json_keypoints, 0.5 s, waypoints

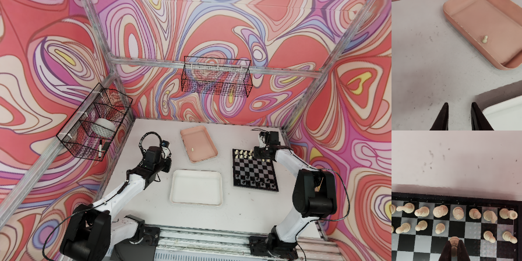R 444 -297 92, 52 1 -85, 2 -100 0, 8. L 336 218 134, 73 -19 -66, -25 -97 0, 22. Camera -93 53 882, 65 3 -76, 7 -100 3
{"right": {"points": [382.0, -298.2, 194.6, 444.2, -282.9, 92.2, 444.6, -310.5, 92.1]}, "left": {"points": [248.7, 240.9, 212.8, 330.7, 197.8, 133.7, 341.2, 238.7, 133.6]}}

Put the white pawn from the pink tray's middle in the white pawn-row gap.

{"right": {"points": [387.9, -299.7, 160.8, 448.4, -287.0, 57.2, 448.6, -310.7, 57.2]}, "left": {"points": [249.6, 241.4, 213.7, 331.1, 197.2, 134.6, 341.9, 238.5, 134.2]}}
